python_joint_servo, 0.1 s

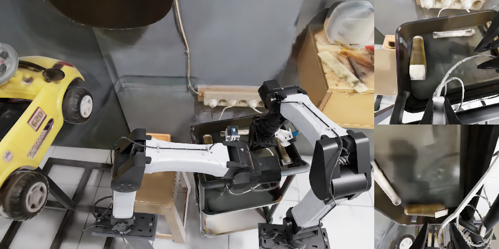R joints 16 89 71 -68 -19 102, 257 -137 132, -3 33 -94, -100 -9 0, 29. L joints -80 106 89 -69 -42 -83, 178 -63 158, 67 7 -74, 9 -100 -2, 13. Camera -247 -16 887, 60 11 -79, 10 -99 -6
right.servo_j([0.281, 1.551, 1.246, -1.193, -0.332, 1.778])
right.gripper.move(0.029)
left.servo_j([-1.391, 1.850, 1.549, -1.201, -0.736, -1.444])
left.gripper.move(0.013)

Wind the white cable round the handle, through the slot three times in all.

right.gripper.move(0.026)
left.gripper.move(0.000)
